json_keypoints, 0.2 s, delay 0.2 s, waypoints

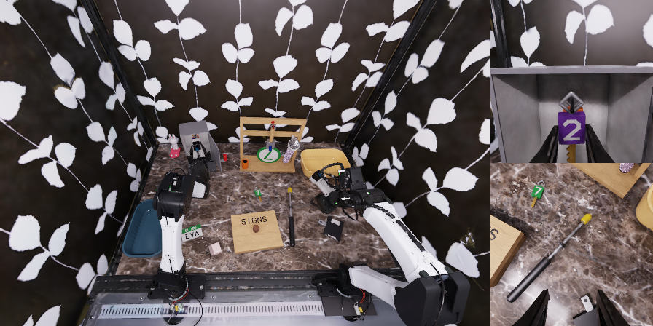R 269 -227 171, 46 33 -82, 57 -82 0, 47. L 556 283 203, 93 26 25, 27 -96 -1, 28. Camera -131 74 873, 64 -2 -77, -1 -100 1
{"right": {"points": [213.5, -266.6, 269.9, 250.1, -200.2, 171.1, 288.3, -254.7, 171.1]}, "left": {"points": [443.9, 251.8, 172.9, 562.1, 259.8, 203.1, 549.3, 305.7, 203.6]}}

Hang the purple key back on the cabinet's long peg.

{"right": {"points": [213.1, -267.6, 269.7, 249.5, -200.2, 171.3, 288.9, -255.3, 171.4]}, "left": {"points": [447.5, 252.1, 169.0, 564.5, 265.6, 198.2, 555.0, 299.9, 198.7]}}
